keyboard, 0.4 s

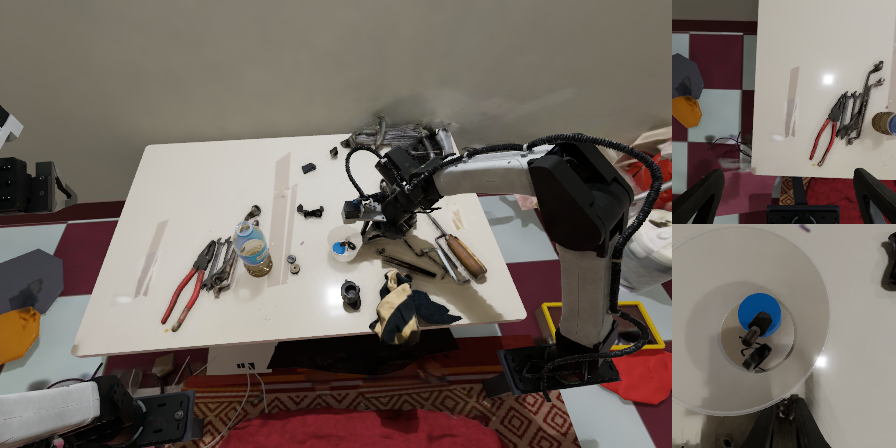R 71 676 417, -55 83 -11, -18 1 98, 15. L -442 385 299, -5 89 45, 99 -1 12, 94. Camera 691, 0 83 56, 100 0 0

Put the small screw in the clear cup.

R> d15 r53 k1 e6 l4 x6
